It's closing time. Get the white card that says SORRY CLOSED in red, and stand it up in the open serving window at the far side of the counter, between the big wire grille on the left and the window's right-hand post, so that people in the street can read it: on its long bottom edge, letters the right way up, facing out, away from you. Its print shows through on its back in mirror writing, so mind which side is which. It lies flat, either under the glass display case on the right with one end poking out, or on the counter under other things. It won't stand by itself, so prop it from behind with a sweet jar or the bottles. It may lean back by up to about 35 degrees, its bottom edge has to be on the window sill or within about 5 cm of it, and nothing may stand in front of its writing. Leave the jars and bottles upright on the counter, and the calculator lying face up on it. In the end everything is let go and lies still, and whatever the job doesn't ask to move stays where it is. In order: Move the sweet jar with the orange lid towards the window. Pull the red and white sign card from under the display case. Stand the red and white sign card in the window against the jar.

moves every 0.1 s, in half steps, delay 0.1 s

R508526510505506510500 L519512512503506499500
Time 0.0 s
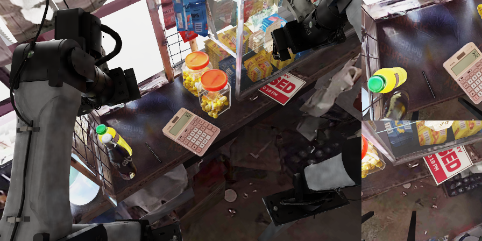C556 R556609363491588546597498524092 L448607339487586549597501524092

R517554518512512519500 L537524524506514499500
R520564513511514524500 L545528526507516500500
R516560508512512529495 L549526524510518499500
R513558513516512534495 L551522525511518498500
R510556511514512535500 L547518520511518498500
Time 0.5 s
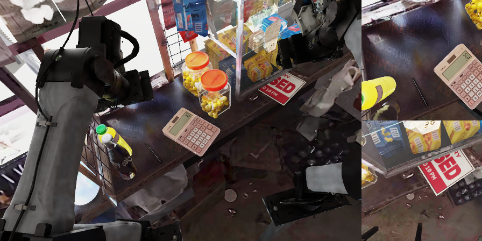C556 R561622369487583554599505515089 L455614345492585552599500516092

R505560510512512536500 L548516521513518499500
R506560513516514538500 L552518523513520499500
R505554510514512537500 L549516519512520500500
R505554508511512542494 L551520520512522500500
R505556510513512544494 L557524526513524499500
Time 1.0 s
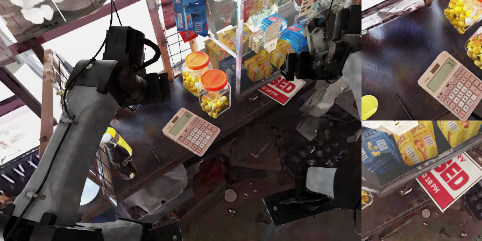C556 R566638373479574564597523506087 L465621352499581558600499505092

R501546506510510540500 L548520521510520499500
R499550502507508545500 L552524523507522500500
R503554507508508548500 L561532531510524499500
R499548502504506543500 L551532525506522502500
R495548497501504548500 L553540522503522502500
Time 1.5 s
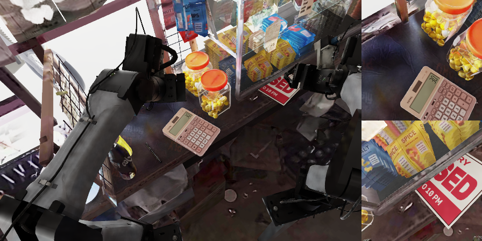C556 R570650376470562573590543500083 L475626358507576565600498492092

R499544502504504550500 L559536530507524500500
R497538498501504543500 L553530524504522500500
R492540490499502547500 L554538523503524502500
R497536493504502550500 L562536530509526501500
R496532491500502545500 L553532522507522500500
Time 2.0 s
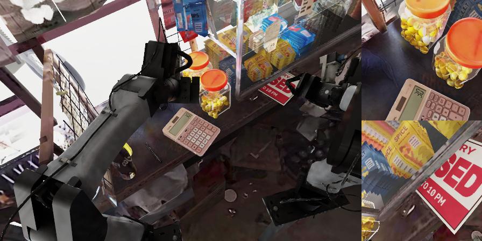C556 R573660377461551577578562498083 L485632365516572568598498479092

R490534486497498550500 L554540520503524502500
R494528491501498550500 L561538527507526500500
R495524490500498545500 L554530523506522502500
R491528485497498550500 L556540519503524502500
R495528490501496550500 L563536528509526501500
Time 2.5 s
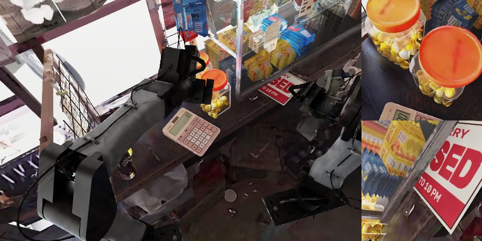C556 R574669377452540578560580496083 L495640371524568569594499467092

R493526489497496546500 L554532523507522500500
R488532485493494552500 L533526504501516503500
R493530493496494554500 L518510497499510502500
R490540496491492558500 L513498499503508499500
R486536496486488560500 L513498499503506499500
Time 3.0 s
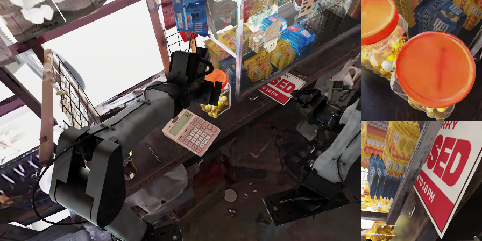C556 R575677377444525579540592499083 L501645375530567568591500460092

R487524501487488554500 L512498500503506499500
R492512509490486541500 L510498499
R491508511486486536500 L510500499
R491504511492486528500 L508500498
R493502512496486521500 L504502498
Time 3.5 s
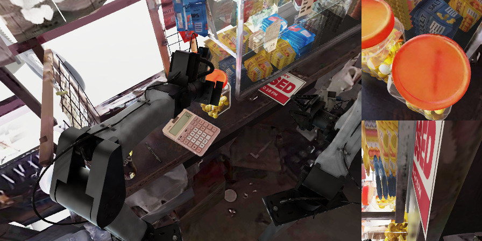C556 R574683378436514575515599494083 L502644375532566568591501458092

R486506510493486522500
R485506512494484520500
R485508509493486519500
R488504504493488515500
R489500502496490510500
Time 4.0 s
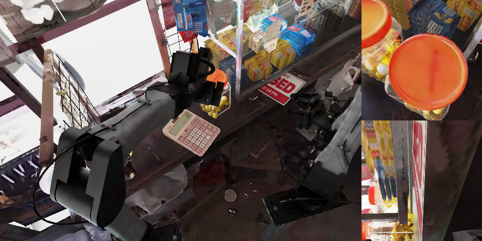C556 R574685380431510572506600492083 L502644374532566568590501457092

R492496502500492507500
R492496502502492504500
R490500501498492506500
R492500502498492503500
R494500501501494503500
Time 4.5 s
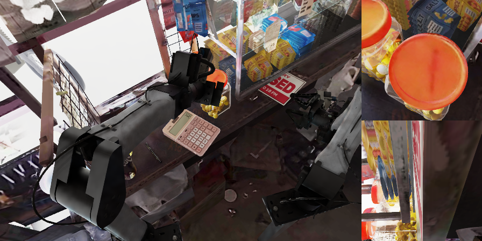C556 R573685381430508571503600491083 L502644374532566568590501457092

R497496501507496497500
R499496502
hold
hold
hold
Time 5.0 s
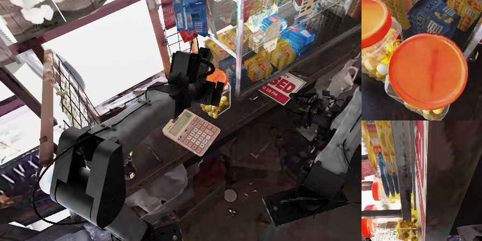C556 R572684381428507569503600493083 L502644374532566568590501457092

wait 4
R491500506499498502484 L510506514500504500500
R481502512499492502484 L523514527500508500500
R475502517499490502479 L529520540500508500500
R474500519500490500486 L532508551503506499500
R479500515500490500481 L531490555507504497500
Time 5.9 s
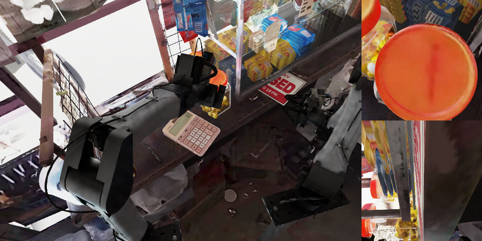C556 R569685383425507565503600493057 L504652377532569565589500455092

R483498513500492500487 L530484554508504495500
R488498511503494499484 L525484547508504495500
R492496509504496498490 L522484540508502495500
R495498504503498499489 L517480532507502497500
R499498502500500500493 L513484527507502497500
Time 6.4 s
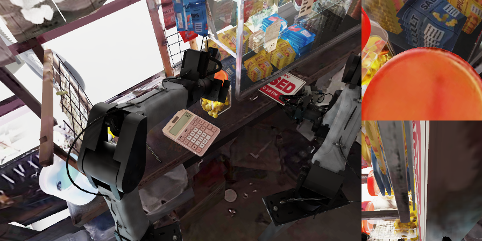C556 R566685385421507561503600493030 L508654384533568565589500454092

L510482521
L509484515
L508482514
L508484514
L508482514
L508484514
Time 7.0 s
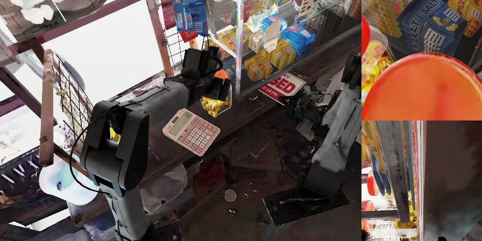C556 R565685385421507561502600492025 L509654386534567566589501454092

R502496501501500498476 L507484511504500498460
R502496501501500498476 L505486508503500499460
R501496503504500498494 L501488506501500498460
R500504500 L501486506501500498460
R502506501 L501488503503500499460
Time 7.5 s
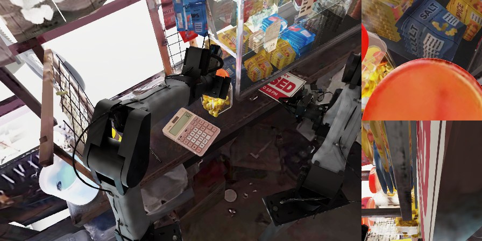C556 R565684385420506560503600495002 L510654387534567566588500453089

R500506500 L501488503
R503502495497506501500 L500464500
R506498490497508501500 L498440499
R511498479494510501500 L498412499
R518498471494512501500 L500388500508500495490
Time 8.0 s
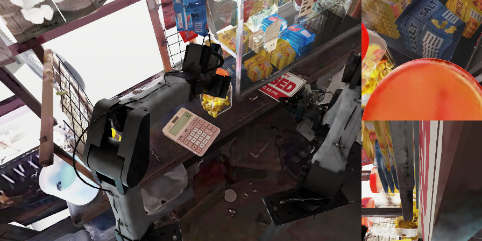C556 R565684384420506560503600495002 L510652386533570563588500453089

R518496476498510499500 L500392500510500495490
R524496473500514500500 L475404487513496494490
R526496469498516499500 L448422470513490494490
R530500467494518501500 L433436455510488495490
R530496467498520499500 L415454451507484497490
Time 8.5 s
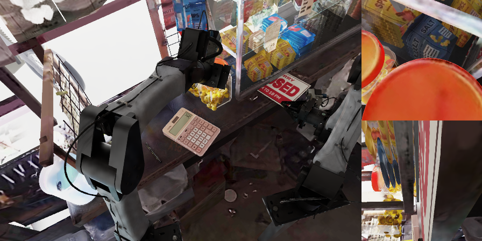C556 R567683379423506564503600494001 L508639385534568565589500454089

R533496466498522496500 L410470452503482499490
R534498469497524498500 L414480453502484501490
R530496483498518496500 L410484459502482501490
R521498492497514498500 L404486465503480499490
R517498499499510497500 L406488469503478499490
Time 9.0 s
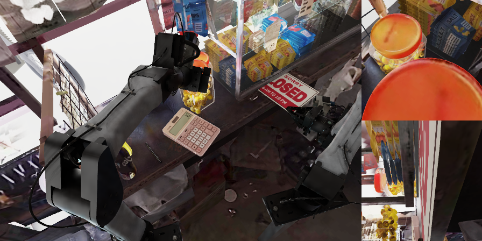C556 R570683373428507570503600493001 L492634378528567569593500463089

R517498499498510499500 L406494476500478500490
R517500499497510501500 L407498482500478500490
R515500498497510501500 L409502487500478500490
R513502499497508501500 L409504490500478500490
R507504500 L412504494500478500490
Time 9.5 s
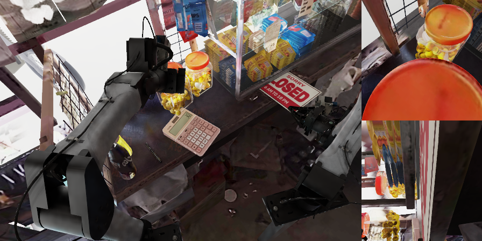C556 R571682373431507572503600493001 L473633378517567573597500477089

R504504500 L416504494500478500490
R504504500 L415506496502478501490
R502502501 L415510500502478501490
L417514500500478500490
L419524501500478500490
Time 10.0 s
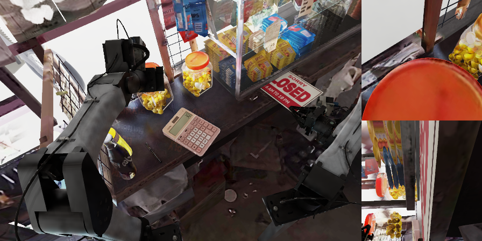C556 R572682373431507572503600493001 L456633380505566575600500493089

L425534502497480501490
L432544502496480500490
L453546496493486500490
L461546494493486500490
L465542495496488500490
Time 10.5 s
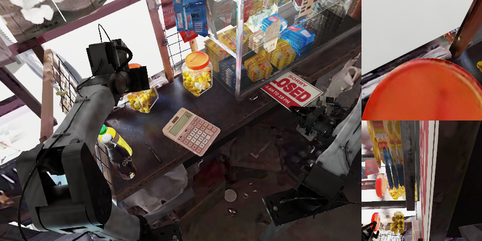C556 R572682373432507573503600493001 L443635383497565576600500503089

L464544494496486500490
L466546490494486498490
L471542489493488500490
L473540490494488498490
L473536490496488500490
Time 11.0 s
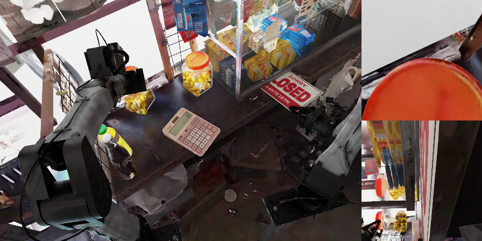C556 R572682373432507573503600493001 L440638384495565576600500507089

L471536489496488500490
L473538487494488498490
L477536488494490498490
L482532487496490500490
L487528487496492500490
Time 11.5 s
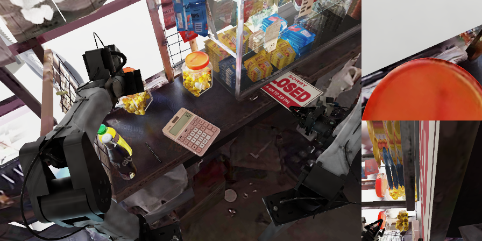C556 R572682373432507573503600493001 L437640385493565576600500509089

L488526485496492500490
L488524485496492500490
L488526485496492500490
L489518488496492500490
L491506492
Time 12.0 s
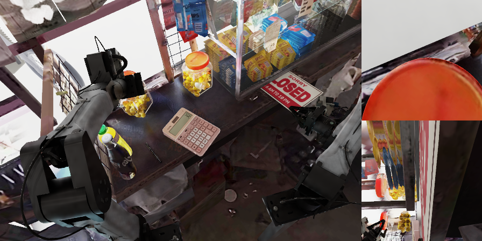C556 R572682373432507573503600493001 L436643383492566575599500511089

L495500497
hold
hold
L500496500
L500496500
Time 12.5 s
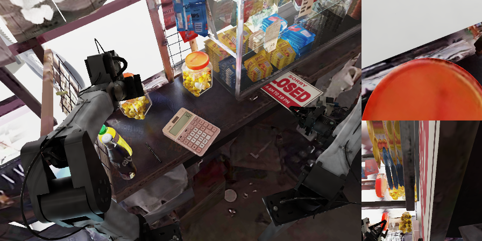C556 R572682373432507573503600492001 L435644383490567574599500513089

L500496500
L500496500
L500496500
L502496501
L502496501
L502496501
L502496501
L502496501
L502496501
L502496501
L502496501
L500496500
R521488482495516497500 L501512498
R543476466489532495500 L502526494
R561466453491544485500 L500540488
R570468450494550475500 L501548484
R574468457501546465499 L500538488
R576470465506542457500 L500530493
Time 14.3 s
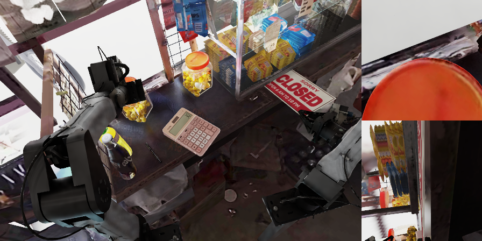C556 R578678365448515584501599483002 L435649382490565575599500513089

R573466485515534446500 L499524494
R570458495521524440500 L499522494
R559444504528512437500 L499520494
R554430508531504432500 L499518494
R538420507534496432500 L499516494
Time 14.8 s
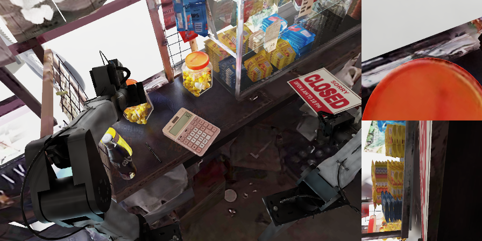C556 R591674362474523594519596481002 L435651381490565575599500513089

R529408507536490428500 L498516496
R518402505534486427500 L498512496497500501514
R512398503534482424500 L498510499497500501505
R508390503534480420500 L502484489
R503386502536480416500 L502462478
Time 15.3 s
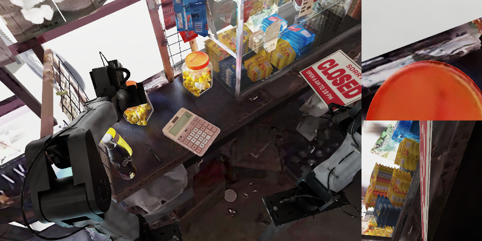C556 R595664361481522596545588489002 L435651381490565575599500514092

R497392501537480419500 L508432469498502499500
R496402500533482426500 L511398476506502499500
R492412497530482434500 L513386480508502498500
R490406494531484429500 L536396488506506487500
R488400493531484425500 L563412495501510477500
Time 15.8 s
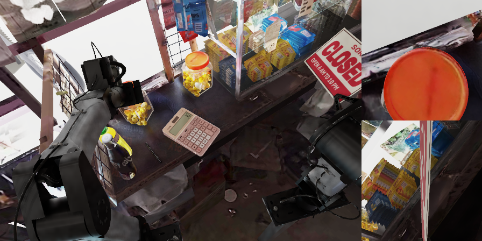C556 R594653361483519597571571498002 L436641374490569571599500514092

R485396490533484422500 L582422502497514467500
R485396490533486419500 L598426505496516462500
R481402488531486420500 L602432508495516459494
R480406487530488422500 L602444508493516458494
R485422490525488435500 L576470508493512467500
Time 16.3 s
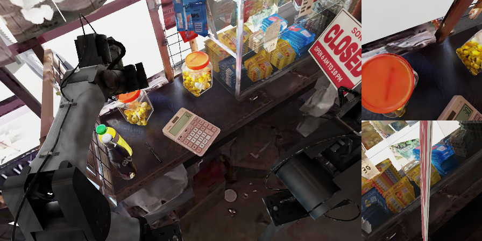C556 R593642358487513598590543506002 L449626372507572569598483507088

R480426490522488438500 L577474506490514467500
R479426489523488434500 L584468501486514465500
R480426490522488438500 L576470503490514470500
R479426489522488438500 L579464503492512469500
R475426487524488437500 L584464499488514466500
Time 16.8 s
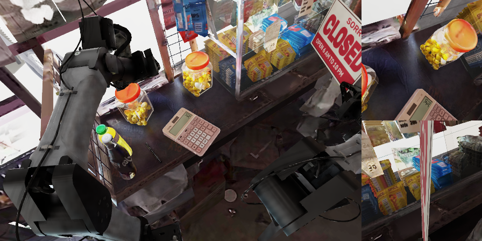C556 R591636357490510599598519508002 L461620373525572565594466502087

R475430487521488440500 L580468501488512471500
R473432487520488439500 L584466499489512469494
R469432485520488439500 L588462496487512468494
R471430486520488439500 L581466495488512471500
R469430485521488437500 L584464494488512471500
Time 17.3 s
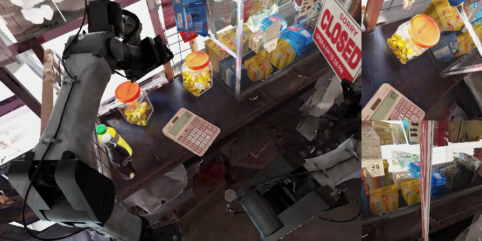C556 R589631355491506599600496509002 L474612372540569560587451498081

R465430485520488435500 L588462492486512470500
R465434485520488439500 L581466492487512473500
R462434485519488436500 L583464489487512473500
R460432484519488436500 L586464488485512471500
R462434485517488440500 L580468489486512474500
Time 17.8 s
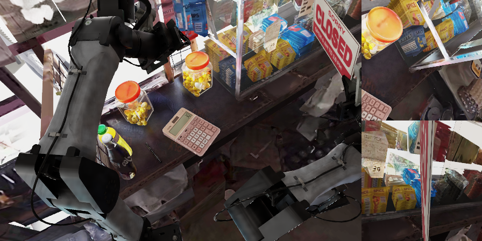C556 R586625353492501600596472508002 L488604372553564555579438496081

R460434484518486438500 L581466488486510474495
R459434483520486435500 L585464485484510476495
R457436482520486439500 L578468485486510477500
R452436482518486438500 L581468485484510476500
R450436482518484438500 L582466486484510476500
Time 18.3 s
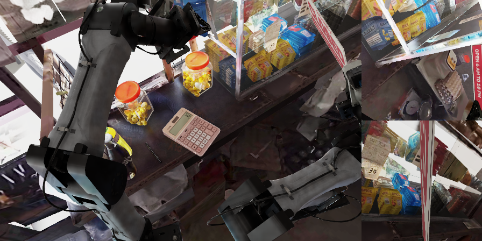C556 R584619351493497600586450504002 L501595370565558550569428494077

R451438483518484438500 L577470487485510479500
R449438484520484439500 L578468485483510478500
R445440482521486437500 L581466485483510478500
R447446483518486442500 L576472484484512480500
R446454485516486444500 L578472481482512479500
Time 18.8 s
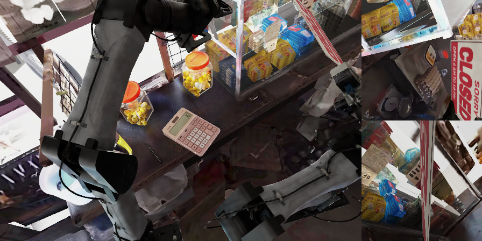C556 R581612350490489599571430499002 L515587369574550545559419493077

R444456484519486444500 L582470483483512478500
R444460484517486447500 L575476483482510479500
R454482487508486465500 L571498493485508486500
R460496491502488475500 L562514506488506493500
R462498493502488478500 L557526510490504496500
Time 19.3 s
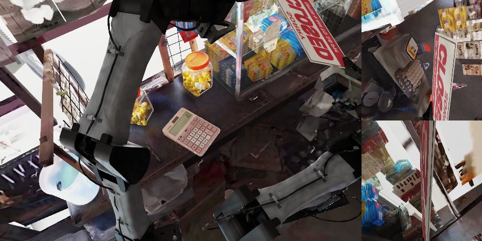C556 R578605348487482598556417492002 L527581368581543539549413495077

R464496494502488478500 L547528511491504499500
R467496493502488478500 L538526507493502500500
R469494492502488478500 L534524510
R473498495500490481500 L532522509
R481502497498492489500 L532524509
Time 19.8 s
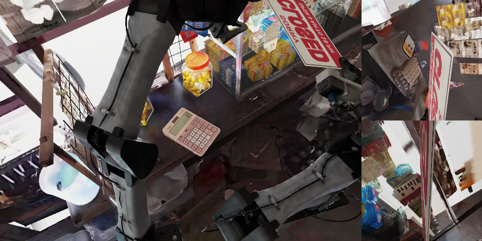C556 R575604348483482597551414493002 L533583369583543537547412496077

R488500497500496493500 L531522508
R494496498502498494500 L531518508
R497496498 L529516507
L526516504
L522514502
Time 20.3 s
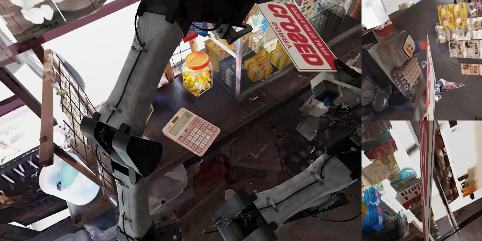C556 R573605348480484597547412495002 L536585371582543537548412497077

L518512502
L516512501
L516512501
L516512501
L514512500
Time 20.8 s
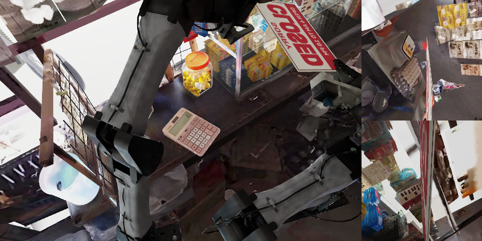C556 R573605347479483596547412495002 L538586371582543537547412496077

L507508500
L503504499
hold
hold
L499500497500500500460
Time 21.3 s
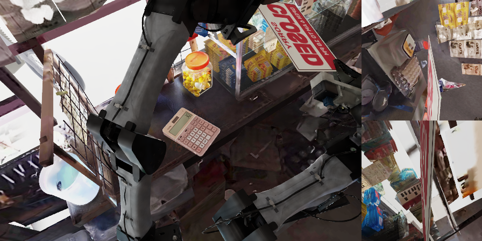C556 R573605347479483596547412495002 L539587371582544536548412497077

L501500498500500500460
L501502498500500500460
L500500500500500500463
L498502499500500500476
R503498502
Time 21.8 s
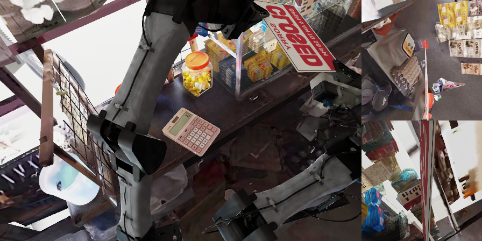C556 R573605347479484596547412496001 L539586371583543536547412497002

R503496502 L497504501
R504496500 L497504501
R504496500 L497504501
R504496500502502501540 L497504501
R504496500502502501540 L497504501
R502500501500500500540
R497502501497498501521 L497492498
R497504501497498501511 L498492496
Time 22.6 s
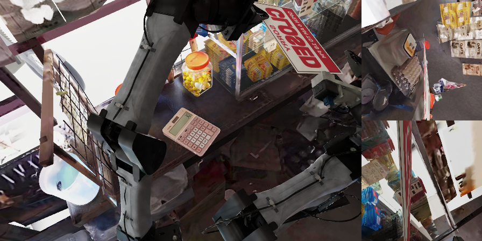C556 R574604347481482597548412493054 L539588371582544536548412498002

R496500500 L498492496
R494498498 L499494497
R494498498 L499494497
R494498498 L499494497
R494498498499498497532 L474514496505504510500
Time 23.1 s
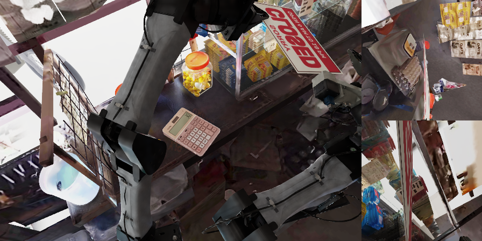C556 R574605348481483597549413494060 L539588371582544536548412498002

R494496498500498496532 L452534493508508521500
R494496498500498496515 L438542489512510526500
R496498500 L430538487518512528500
R504494500 L428542476521516534500
R515490502506510502500 L430550479521516537500
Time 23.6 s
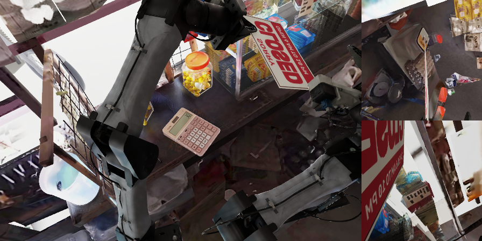C556 R571606347475486596547412500093 L532593368579552532556418495002

R521488504506512502500 L426568479522516544499
R530484505507518504500 L417586478522518554499
R537482505508522505500 L417590481521518556499
R545476507513526506500 L407592482527518567500
R548472509516530505500 L393596482528516575500
